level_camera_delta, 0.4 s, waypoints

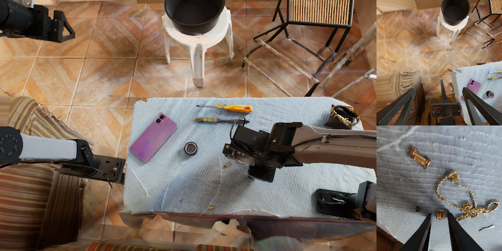R 155 701 134, 1 100 0, 34 0 94, 31. L -374 410 425, 10 88 46, 98 -1 -20, 92. Camera 715, -8 93 37, 100 9 0

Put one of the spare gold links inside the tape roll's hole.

R501500500500500499469 L500500500
